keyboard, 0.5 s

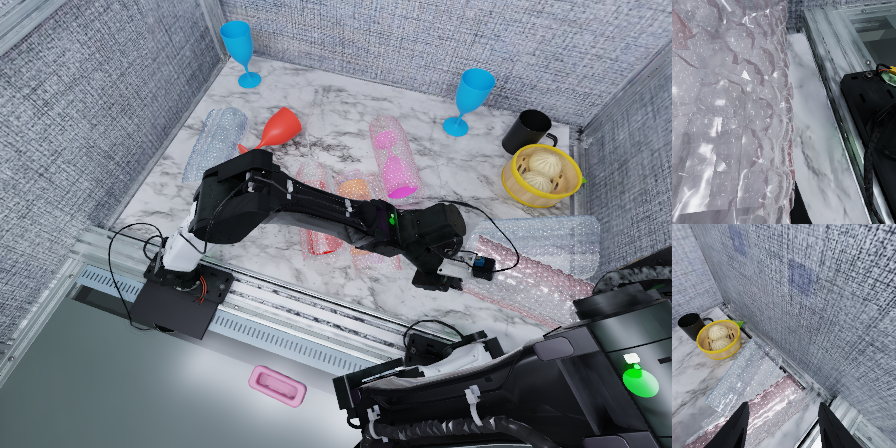R 376 320 87, 78 49 40, 46 0 -89, 50. L 248 629 165, 70 63 -34, -45 1 -89, 1. Camera 710, 0 90 44, 100 0 0

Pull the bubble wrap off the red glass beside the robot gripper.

R> d1 s1 e1 L> a3 f13 s6 x1
